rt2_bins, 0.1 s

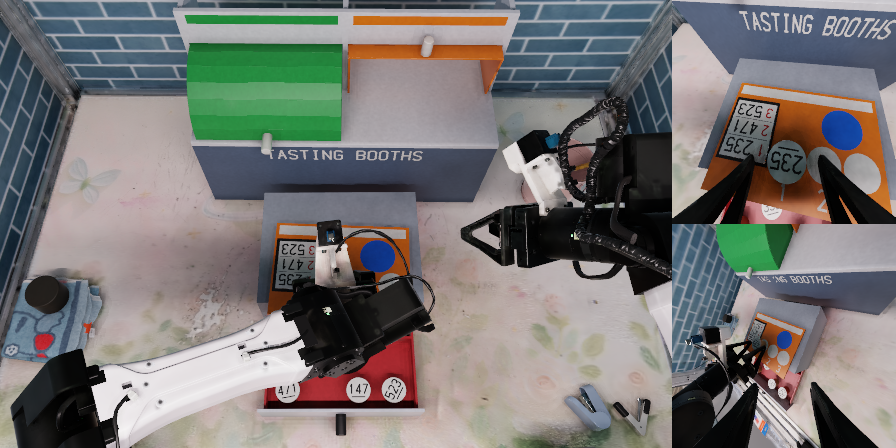R 289 -181 285, 37 64 -68, 38 -77 -52, 54. L 269 9 161, 70 9 -70, 13 -99 0, 66. Camera 2 -4 867, 45 1 -89, 1 -100 -1

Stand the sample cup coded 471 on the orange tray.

0 126 131 129 127 127 135 110 128 129 130 129 130 128 74
